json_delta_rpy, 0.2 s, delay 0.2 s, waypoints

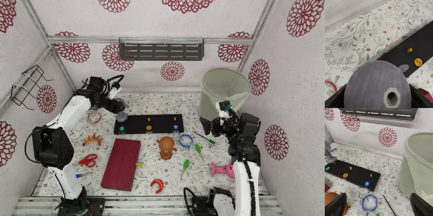R 298 -284 309, 87 37 -33, 39 -92 0, 95. L 466 185 189, 46 -37 -80, -56 -82 6, 83. Camera -134 -58 887, 64 -1 -77, -1 -100 1

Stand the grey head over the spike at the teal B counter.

{"right": {"position": {"x": -1.2, "y": 0.2, "z": 1.8}, "rotation": {"roll": -0.4, "pitch": 0.2, "yaw": 0.1}}, "left": {"position": {"x": -0.6, "y": -2.3, "z": -9.5}, "rotation": {"roll": -0.3, "pitch": 0.6, "yaw": 0.0}, "grip": 0.76}}
